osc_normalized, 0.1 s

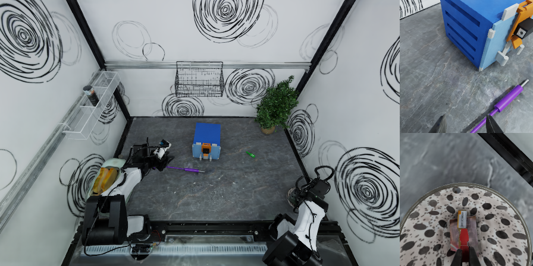R 131 -438 54, 30 -31 -90, -72 -70 0, 8. L 339 210 133, 59 -56 -58, -67 -74 3, 38. Camera -126 52 888, 64 0 -77, 0 -100 1

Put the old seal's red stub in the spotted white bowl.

[0.000, 0.000, 0.000, 0.000, 0.000, 0.000, 0.97, 0.002, -0.001, 0.001, 0.001, 0.000, -0.006, 0.20]
